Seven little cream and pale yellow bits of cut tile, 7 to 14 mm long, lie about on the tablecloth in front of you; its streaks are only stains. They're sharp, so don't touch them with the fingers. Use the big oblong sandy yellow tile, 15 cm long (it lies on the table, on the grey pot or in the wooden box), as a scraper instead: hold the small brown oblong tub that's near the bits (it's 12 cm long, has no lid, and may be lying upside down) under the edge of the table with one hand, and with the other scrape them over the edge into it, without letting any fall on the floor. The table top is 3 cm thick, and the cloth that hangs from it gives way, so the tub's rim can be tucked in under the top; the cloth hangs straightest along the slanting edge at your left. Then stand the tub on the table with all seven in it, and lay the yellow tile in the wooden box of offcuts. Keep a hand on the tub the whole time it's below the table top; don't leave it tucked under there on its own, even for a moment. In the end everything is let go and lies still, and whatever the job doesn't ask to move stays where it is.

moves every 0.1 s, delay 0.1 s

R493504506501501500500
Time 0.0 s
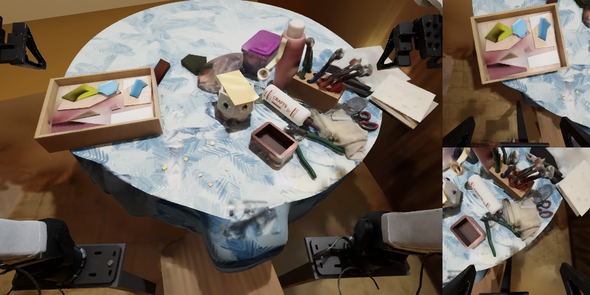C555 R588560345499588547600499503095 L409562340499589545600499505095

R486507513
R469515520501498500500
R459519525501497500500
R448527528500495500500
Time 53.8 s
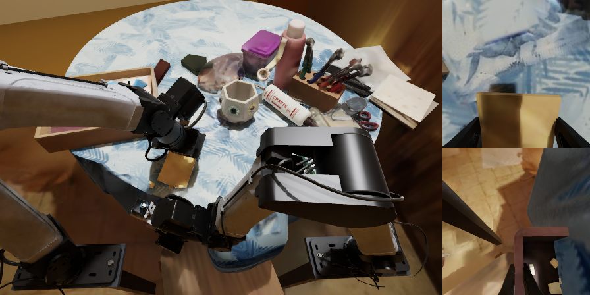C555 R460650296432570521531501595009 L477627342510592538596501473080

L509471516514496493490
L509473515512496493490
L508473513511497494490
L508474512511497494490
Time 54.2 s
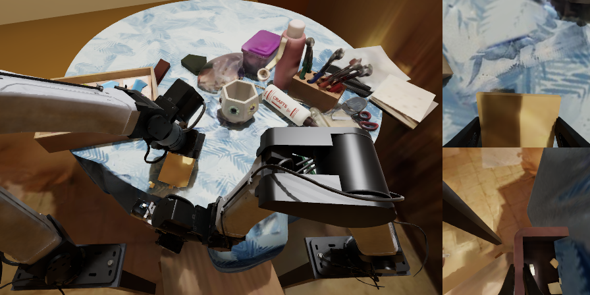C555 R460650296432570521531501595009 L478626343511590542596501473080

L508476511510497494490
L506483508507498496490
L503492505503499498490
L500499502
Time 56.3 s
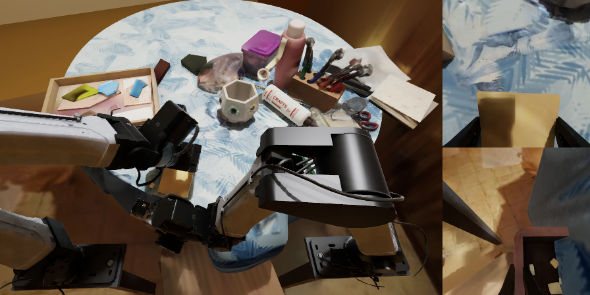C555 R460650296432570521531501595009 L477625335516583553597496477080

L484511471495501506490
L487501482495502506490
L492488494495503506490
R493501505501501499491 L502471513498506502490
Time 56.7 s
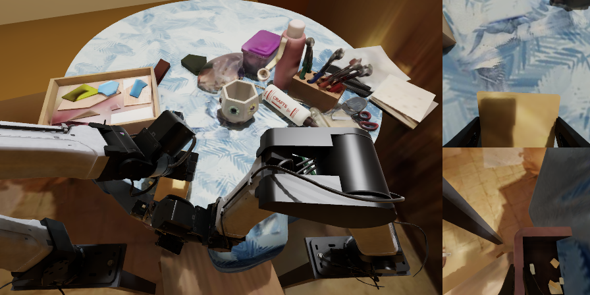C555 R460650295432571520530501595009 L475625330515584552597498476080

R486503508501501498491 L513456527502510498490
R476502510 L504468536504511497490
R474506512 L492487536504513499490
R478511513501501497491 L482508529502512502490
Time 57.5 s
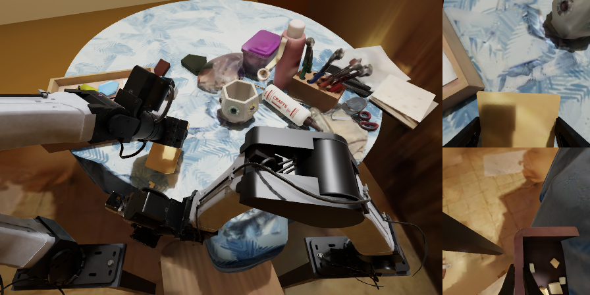C555 R446647298430568521531502595009 L470615348520580556595498469080

R504512503501499497491 L506506498499506499490
R503511503 L505507498498505500490
R503511503 L504507498498504500490
R502509503 L502507497498503500490
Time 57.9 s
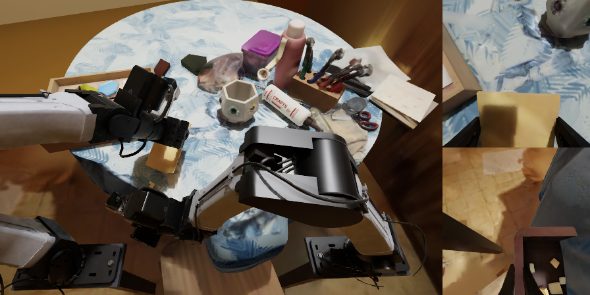C555 R446648299431569521531501595009 L471615348523580556594498465080

R500505502 L501505498
L500502499
R498498500
R498497500
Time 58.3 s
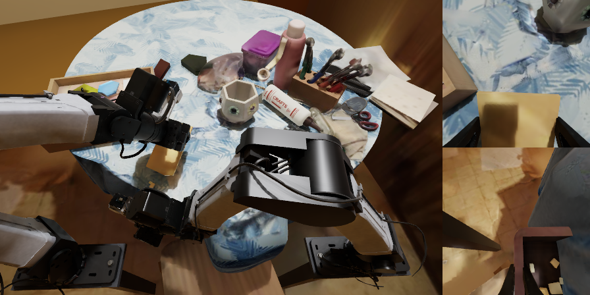C555 R447650299433571522530500595009 L471617347524581554593497462080

R498497500
R498498500
R498498500
R498498500
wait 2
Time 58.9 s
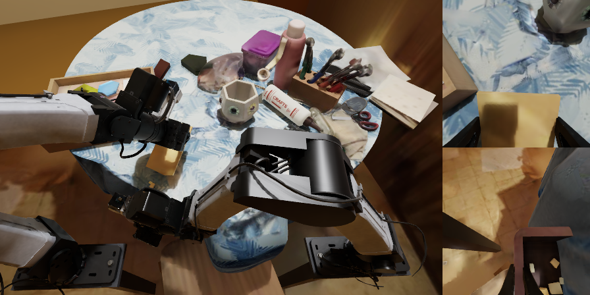C555 R447650299432570522530500595009 L471617347524581554593497462080

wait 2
L500507500499500501490
L500513501498500501490
L500517501
L499517500
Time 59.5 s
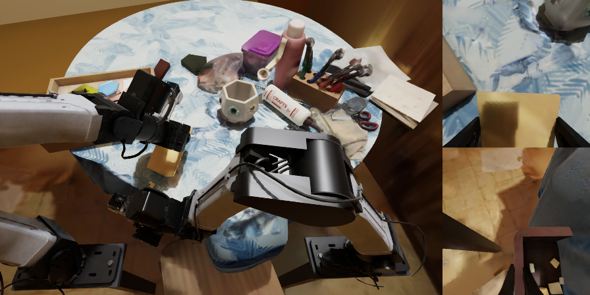C555 R447650299432570522530500595009 L471619347523582553593498463080

L500515499499500500490
L500514498
L498509493
L494506487500500500490
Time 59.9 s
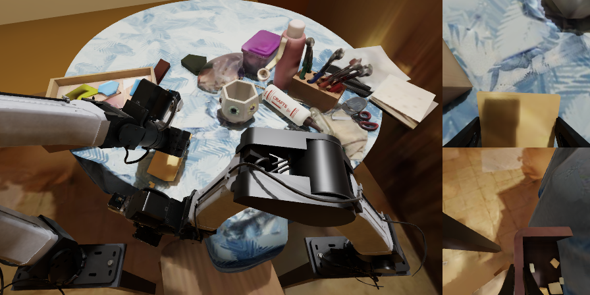C555 R447650299432570522530500595009 L470625347522583551593498463080

L492504481
L489506476
L488505475
L489504475
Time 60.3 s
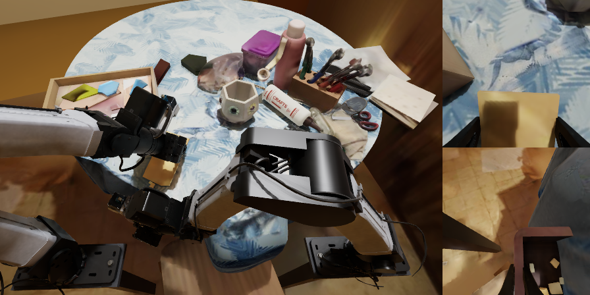C555 R447650299432570522530500595009 L467626342523582552593498463080

L490503475
L490504475497499501490
L488505473496499502490
L486506471495500503490
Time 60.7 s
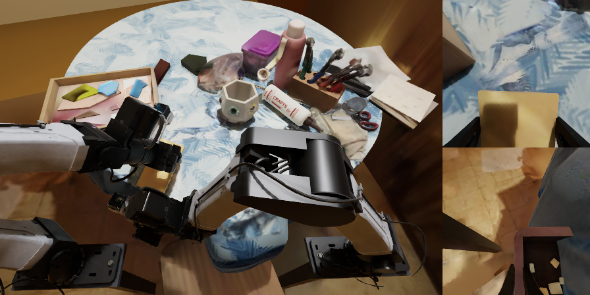C555 R447650299432570522530500595009 L465627337523582552593498463080

L492495482495500504490
L497484495495500504490
R502501502 L503471504493502504490
R503502503 L506460511492503504490
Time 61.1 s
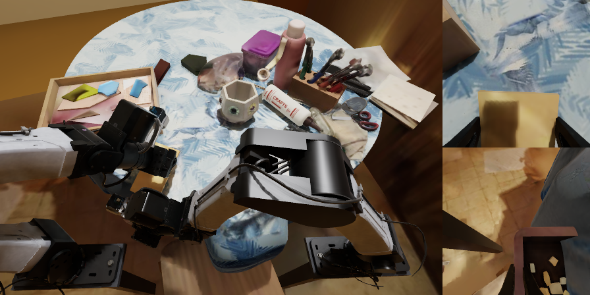C555 R446649298431569520529501596009 L463624334521584550593499463080

R503502503 L496451523491501504490
R503502502 L482449530489498505490
R503502501 L468451534487496506490
R502502501 L465455532486497506490
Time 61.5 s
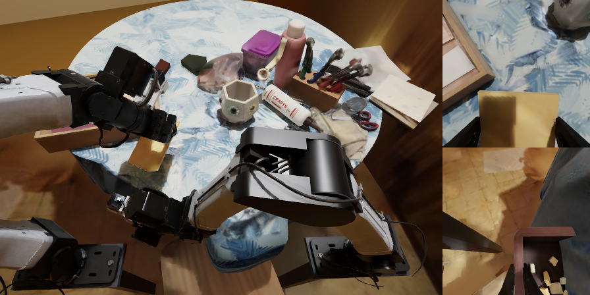C555 R446649299431569520529501596009 L462606347519585548594498467080

R502502500 L460469535485497505490
R502502500 L457480539484497505490
R502502500 L454499542483497505490
R502502500 L454511543483497504490
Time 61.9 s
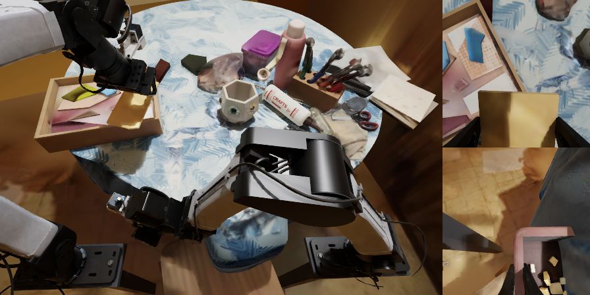C555 R446649299431569521530501595009 L448595367510590543597500477080

R502502499 L456523541484498504490
R502502499 L457527540485498503490
R502502499 L465524535488498502490
R502502499 L471519531490499501490
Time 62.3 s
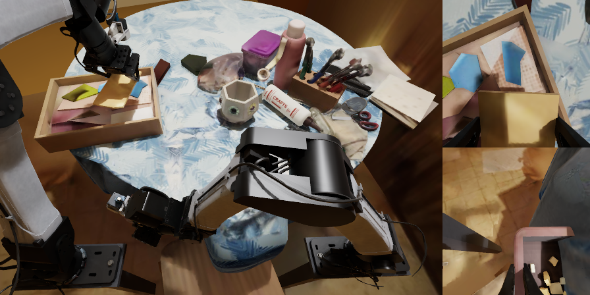C555 R446649299431570521530500595009 L432603386503595531599502485080

R502501499 L482511520493500500490
L489505512495501500490
L497501500495501500490
L501499494495502499490
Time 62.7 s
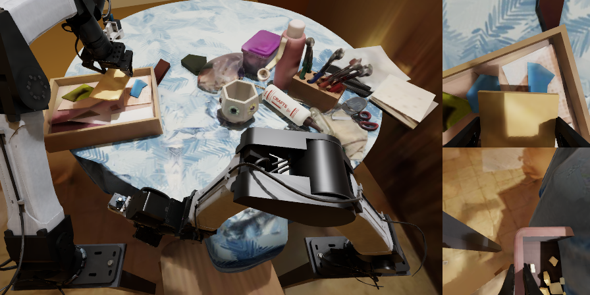C555 R447650299432570521530500595009 L424608397501596528599502487080

L503499492496502499490
L503499491496501499490
L503499492496501499490
L503499492496501499490
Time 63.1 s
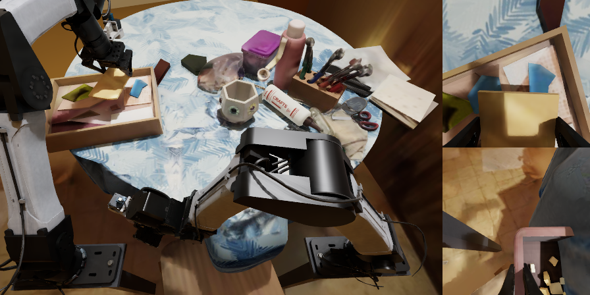C555 R447650299432570521530500595009 L424607397501596527599502487080

L503499494497501499490
L502500496
L502501498
hold
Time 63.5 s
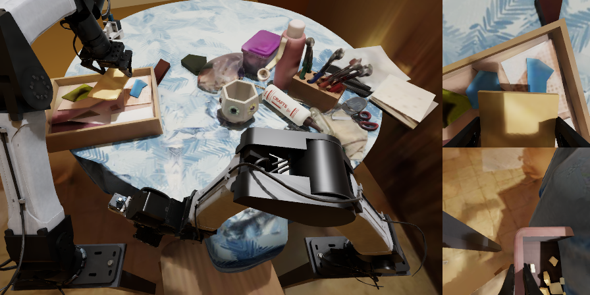C555 R447650299432570521530500595009 L424607395502597525599501486080

hold
hold
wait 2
R503498492500501501491 L500507505503500500490
R507498484500502501491 L500514509504500500490
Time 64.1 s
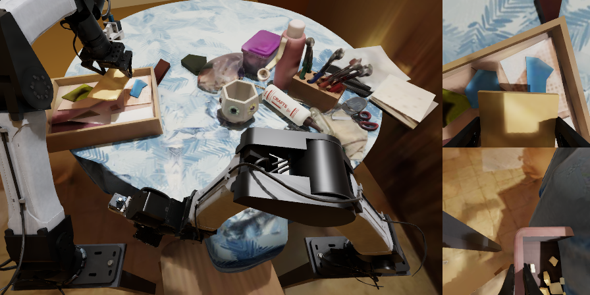C555 R447650299432570521530500595009 L424607395502597524599501486080

R512497475500503501491 L500525507504500500490
R510491467500502503491 L500529504
R511485464500501503491 L500528502502500500490
R512482466500500502491 L500521503
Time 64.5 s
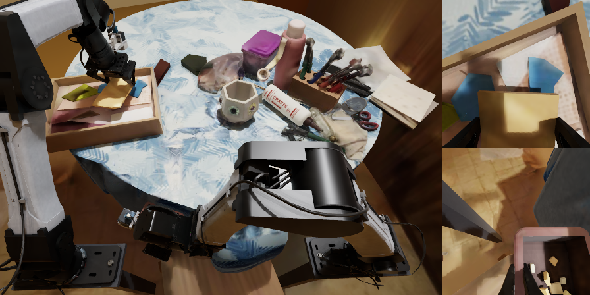C555 R454655291437575521530499595009 L424616395502597523599501486080

R510465476 L500513505504500500490
R509451485 L500513502
R507439494500502502491 L500506501
R506434498 L500503501
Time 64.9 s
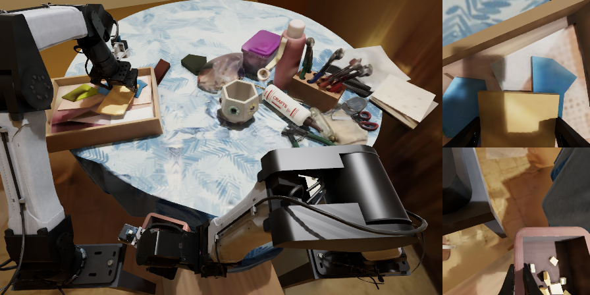C555 R459647282436574520529499596009 L424622395502597524599501486080

R506436497501500501491
R506439495501498501491
R506445506500497502491 L500501498
R505448518500497504491 L500501498
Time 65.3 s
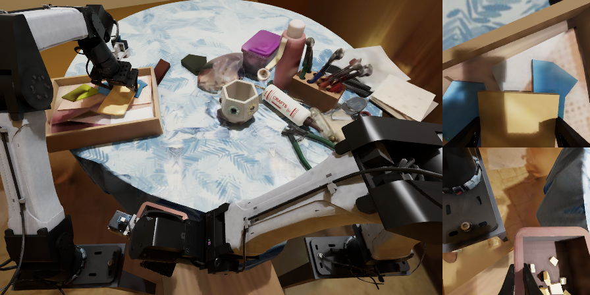C555 R461625282433572520529500596009 L424622396502597525599501486080

R507465532500497503491 L500501498
R510480543501497501491 L501501498
R513493545501496500491 L500501498
R517500541501494499491 L500501498
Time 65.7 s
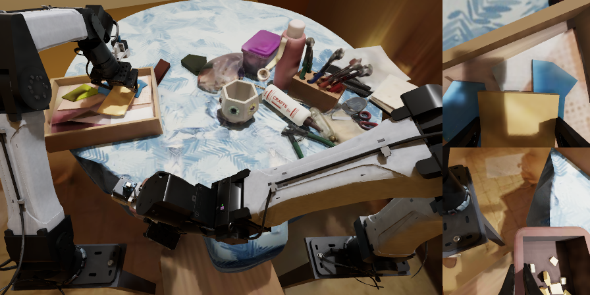C555 R464618296432570523532501595009 L424622396502596526599501486080

R515498540500494501491 L500501498
R510491540501494503491 L501501498
R505489539502495506491 L500501498
R502491538502496507491 L500501498
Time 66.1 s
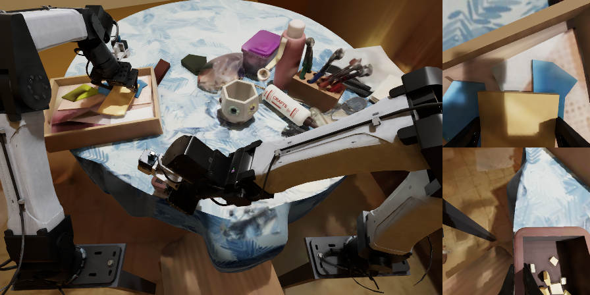C555 R471621313436573524535500594009 L424622396502596527599501486080

R499502522502495506491 L500501498
R497513508501495504491 L500501498
R496521497500494502491 L500501498
R496523493499494500491 L500501498
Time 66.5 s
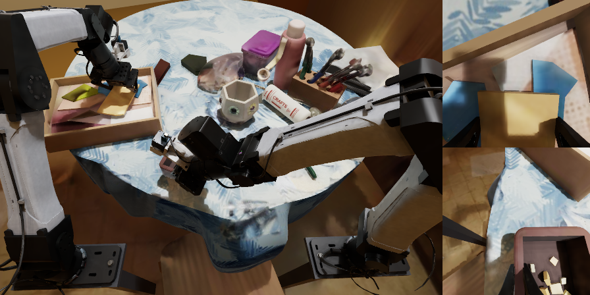C555 R473623320434571526536500593009 L424622396502596527599501486080

R494512495500495501491 L500501498
R492502497500496503491 L500501498
R494502496500496502491 L500501498
R495502496500496502491
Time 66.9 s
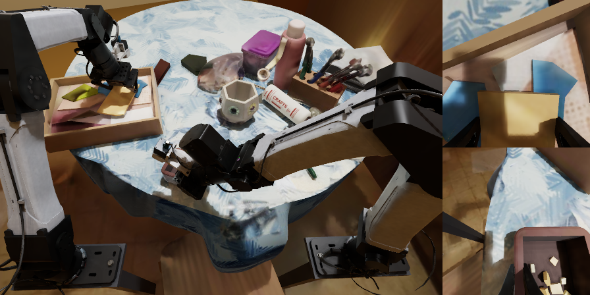C555 R473627319434571524535500594009 L424622396502596527599501486080

R495502496500496502491
R495502496500496501491
R496501496500497501491
R497501497
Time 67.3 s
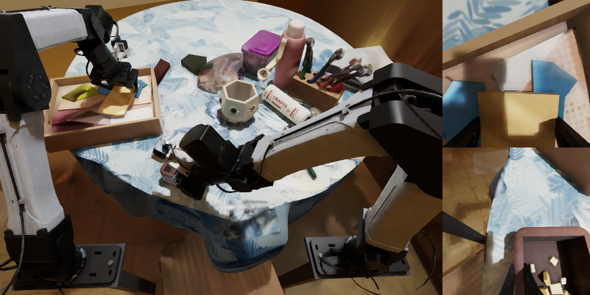C555 R472627319433570524533500594009 L424622395502596527599501486080

R498501498
R499501498
R500501498
hold
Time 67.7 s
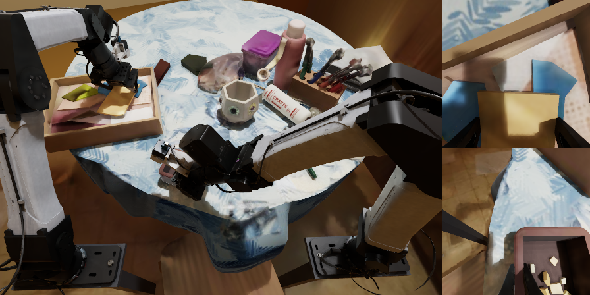C555 R472627319432570523532500595009 L424622395502596527599501486080

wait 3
R500501499499500499519 L500500500499500500516
R500501499499500499519 L500500500499500500516
R501501500499500499515 L500500500499500500514
L497501501
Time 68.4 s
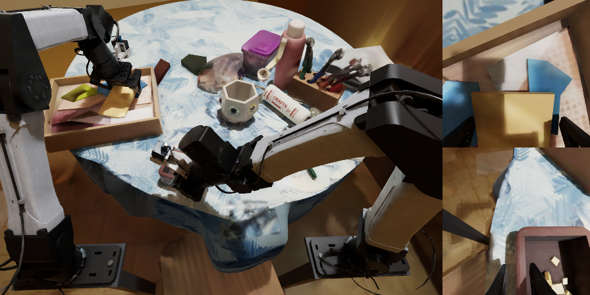C555 R472627318432570522531500595027 L425622395504596526599500485094

R501499502 L497501501
R500499502 L497501502
R506492500499500498500 L498490497498499501500
R512486498498500496500 L498478493497499501500
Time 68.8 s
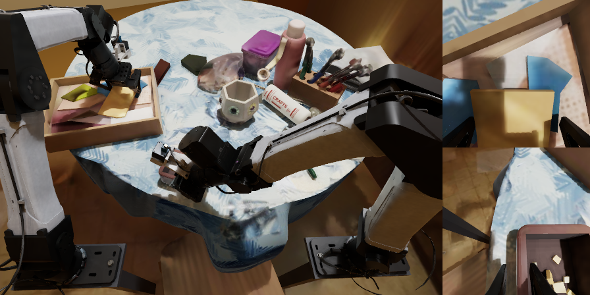C555 R472628318433571521531501595027 L425622394504597524599500485094

R520470494498500496500 L498460485
R524452491 L498445479
R532438490 L498436470505499501500
R541437488 L498427467509499501500
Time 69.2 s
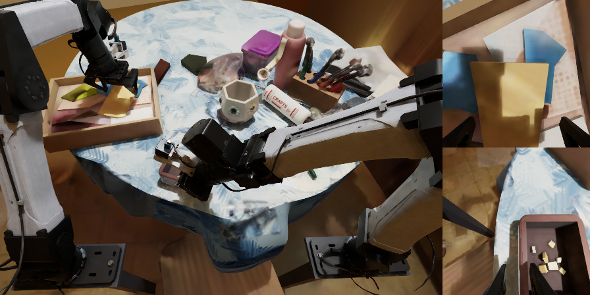C555 R477620315435574520530501595027 L425615387503599516599499485094

R544446488500500500500 L498436472509499501500
R543455489500500499500 L498452480508499501500
R534469491500500499500 L498474491506499501500
R527476493500500499500 L498487498504500500500
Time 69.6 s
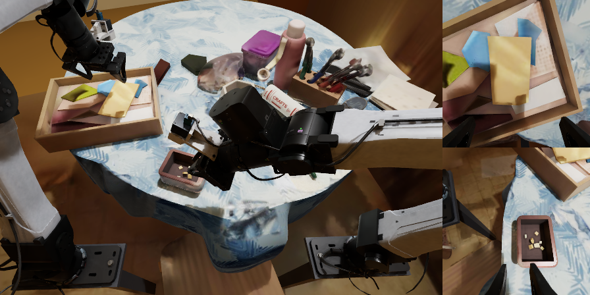C555 R488600312431570521531501595027 L425598377503598521599500485094

R516485496 L498491502505500500500
R510490499 L498489505506500500500
R505493501 L499489506507500500500
R503492502 L500488507507500500500
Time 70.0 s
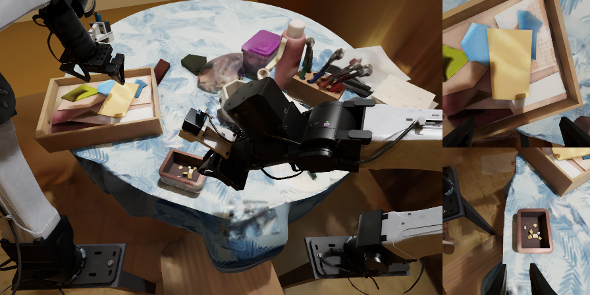C555 R492597311433571520531502595027 L425598376503598519599500486094

R502491502 L500488508507500500500
R501491502502500502500 L500489508506500500500
R501491502502500502500 L500493507504500500500
R500492502 L500496505
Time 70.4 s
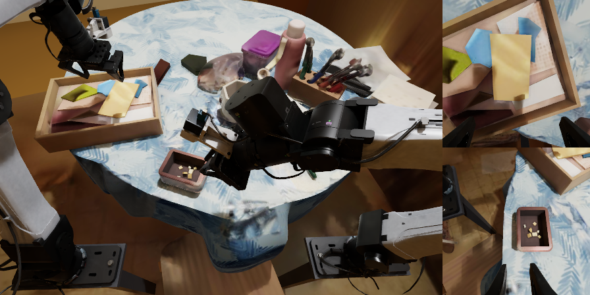C555 R493596311433571520531501595027 L425596376503597523599500486094

R500496501 L500498503
L500498502
L500498502
L500498501
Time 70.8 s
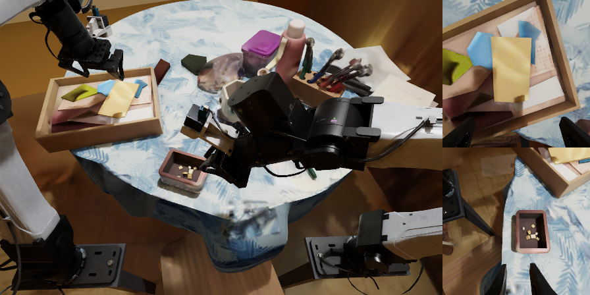C555 R493595311432570521530501595027 L425595377503597524599501486094

hold
hold
hold
hold
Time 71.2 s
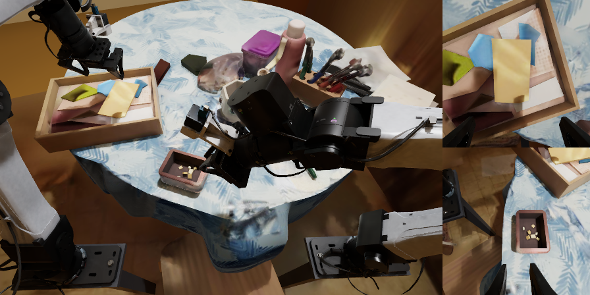C555 R493595311432570521530501595027 L425595378503597525599501486094

hold
hold
hold
hold
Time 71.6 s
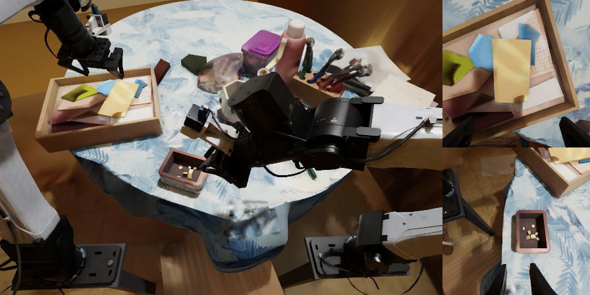C555 R493595311432570521530501595027 L425595378503597525599501486094

hold
hold
hold
hold
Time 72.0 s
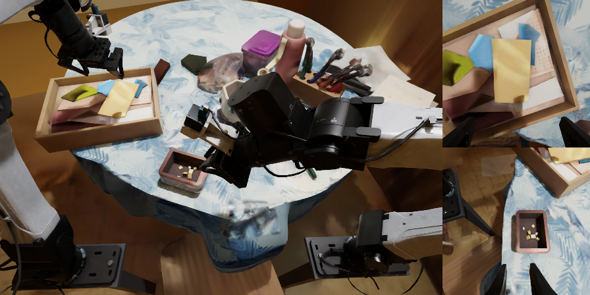C555 R493595311432570521530501595027 L425595378503597525599501486094

hold
hold
hold
hold
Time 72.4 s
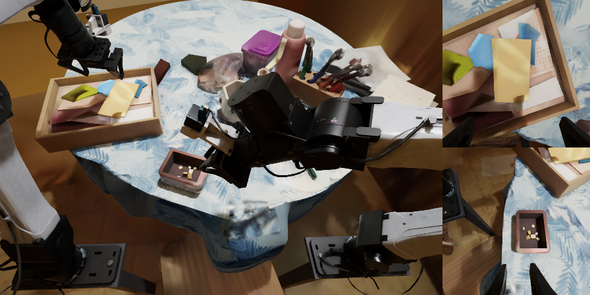C555 R493595311432570521530501595027 L425595377503597525599501486094

done
